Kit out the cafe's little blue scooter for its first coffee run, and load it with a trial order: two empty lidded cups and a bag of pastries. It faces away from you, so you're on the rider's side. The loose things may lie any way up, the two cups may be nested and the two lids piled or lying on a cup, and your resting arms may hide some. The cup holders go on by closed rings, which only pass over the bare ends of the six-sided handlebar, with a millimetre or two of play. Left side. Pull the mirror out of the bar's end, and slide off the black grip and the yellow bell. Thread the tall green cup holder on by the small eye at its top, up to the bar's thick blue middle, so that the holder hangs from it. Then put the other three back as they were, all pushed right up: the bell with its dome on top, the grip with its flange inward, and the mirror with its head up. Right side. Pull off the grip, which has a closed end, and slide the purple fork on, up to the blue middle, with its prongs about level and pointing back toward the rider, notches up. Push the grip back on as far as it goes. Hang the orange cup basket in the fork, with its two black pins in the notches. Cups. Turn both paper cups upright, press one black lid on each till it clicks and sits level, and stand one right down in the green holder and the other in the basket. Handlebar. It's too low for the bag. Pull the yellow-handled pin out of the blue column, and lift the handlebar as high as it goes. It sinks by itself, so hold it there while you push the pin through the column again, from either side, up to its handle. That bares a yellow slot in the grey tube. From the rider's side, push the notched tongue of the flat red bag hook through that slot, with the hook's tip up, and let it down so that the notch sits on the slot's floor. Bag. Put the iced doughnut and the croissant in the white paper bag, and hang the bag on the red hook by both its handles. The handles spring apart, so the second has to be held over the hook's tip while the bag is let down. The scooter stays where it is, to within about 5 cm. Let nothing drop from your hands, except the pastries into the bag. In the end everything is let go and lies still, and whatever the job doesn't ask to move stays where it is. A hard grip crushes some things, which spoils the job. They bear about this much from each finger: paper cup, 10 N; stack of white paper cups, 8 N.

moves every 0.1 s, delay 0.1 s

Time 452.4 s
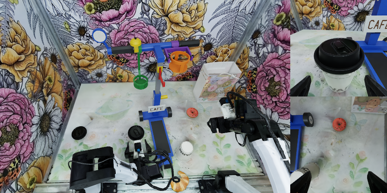C551 R592664340492582557599499515093 L492700330482513598598500518091

R499498498
hold
hold
hold
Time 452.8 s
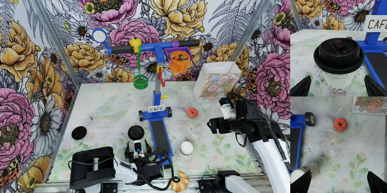C551 R591664339491582557599500517093 L492700330482513598598500518091

hold
L501499497500501500500
L501498494499502501500
L502497492499503501500
L503496494
L505495496500502498500
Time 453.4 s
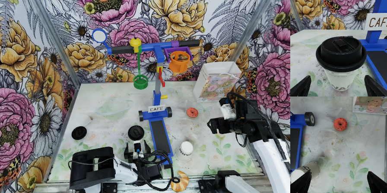C551 R591664339491582557599500517093 L491701329483514598598504517091

L505495497500502497500
L505495498501501497500
L505495498501501497500
L505495498501501497500
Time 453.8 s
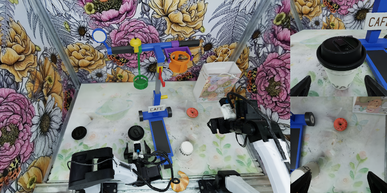C551 R591664339491582557599500517093 L491701329483514598599503517091

L505496498
L503496499
L502497500
L500498500
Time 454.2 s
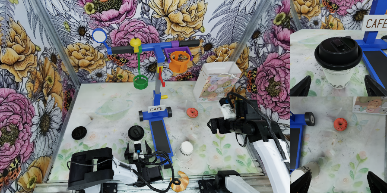C551 R591664339491582557599500517093 L492700328484514598599501516091

hold
hold
hold
L499501511
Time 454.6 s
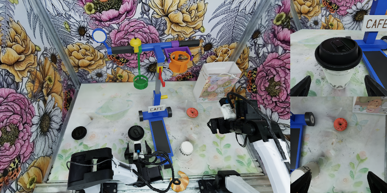C551 R591664339491582557599500517093 L492700328484514598599501516091

L498502519
L497502524
L503499521
L509498518500503498500
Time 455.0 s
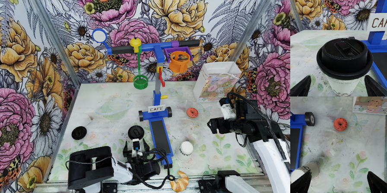C551 R591664339491582557599500517093 L490700333482513597598502518091

L507501515499504499500
L502504514499503500500
L500505512499503501500
L500506511499503501500
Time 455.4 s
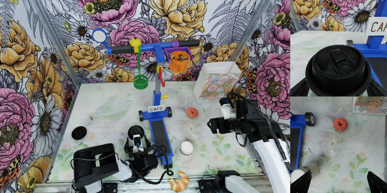C551 R591664339491581557599500517093 L491700338483513598599501517091

L500506511499503501500
L499505511
L499505508
L499505505
